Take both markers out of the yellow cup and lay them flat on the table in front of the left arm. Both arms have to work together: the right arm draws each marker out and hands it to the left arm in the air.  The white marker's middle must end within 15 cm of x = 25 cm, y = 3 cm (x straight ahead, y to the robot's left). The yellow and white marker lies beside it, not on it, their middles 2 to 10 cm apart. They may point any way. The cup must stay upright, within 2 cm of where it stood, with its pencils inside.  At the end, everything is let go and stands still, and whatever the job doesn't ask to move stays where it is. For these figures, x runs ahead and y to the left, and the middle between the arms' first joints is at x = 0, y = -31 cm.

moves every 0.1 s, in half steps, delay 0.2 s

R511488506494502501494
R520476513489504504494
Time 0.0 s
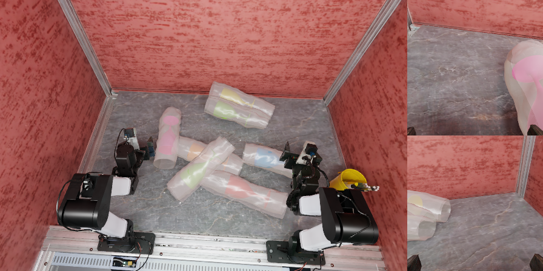C557 R599698367521508597598504479093 L435710382499534594600492504094

R539458508478516518483
R552454502467524532486
R551488477457534548484
R550538453446542556491
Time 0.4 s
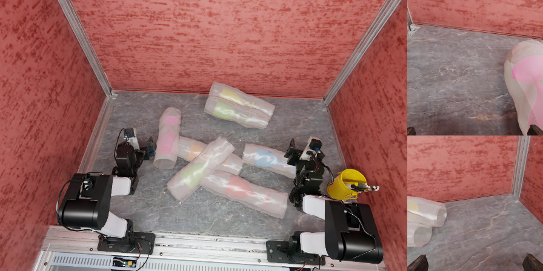C557 R602691368524511596597507475078 L435710382499534594600492504094

R543582429441550563488
R543588417445556561493
R540568407456566557490
R538550403465570548493
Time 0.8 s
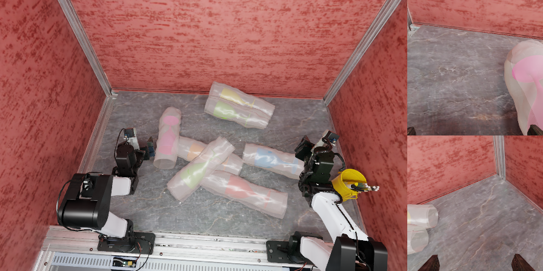C557 R608689364534535587587524457061 L435710382499534594600492504094

R538538397472578542490
R534532392476582534493
R534520389483586525491
R536510386486590514494
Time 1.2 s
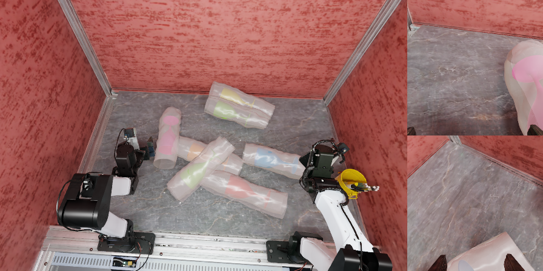C557 R613697352547559566561532428048 L435710382499534594600492504094

R540498384493592502491
R542488385496592492493
R542472391502588478491
R542458398508584468494
